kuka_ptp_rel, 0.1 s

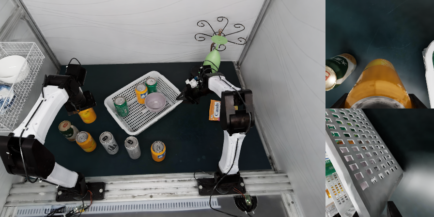R joints 4 117 86 -46 -46 20, 414 -153 90, 10 73 -68, -15 -66 -73, 21. L joints -8 88 83 -71 -10 -29, 317 292 185, 25 13 -96, 38 -92 -3, 66. Camera -151 -40 892, 54 -2 -84, -4 -100 0

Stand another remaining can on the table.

R: GRIP(0.0)
L: PTP_REL {A1 -0.11, A2 0.46, A3 -2.49, A4 2.01, A5 -0.29, A6 -1.60}
L: GRIP(50.4)
